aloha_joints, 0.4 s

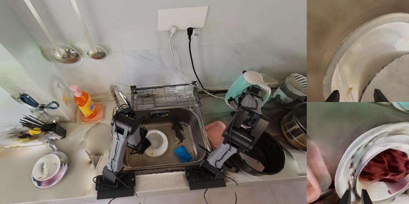R joints -41 98 70 -49 14 -55, 243 -487 92, 0 -30 -95, 22 -93 29, 16. L joints -31 129 27 33 8 -70, 225 70 -143, 22 -29 -93, 55 -75 37, 47. Camera -141 26 902, 57 -3 -82, -9 -100 -3
[-0.549, 2.251, 0.474, 0.569, 0.146, -1.226, 0.51, -0.718, 1.712, 1.217, -0.855, 0.240, -0.963, 0.17]

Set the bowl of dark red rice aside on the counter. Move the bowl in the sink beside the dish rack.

[-0.551, 2.259, 0.481, 0.573, 0.173, -1.228, 0.50, -0.713, 1.709, 1.212, -0.843, 0.237, -0.966, 0.17]
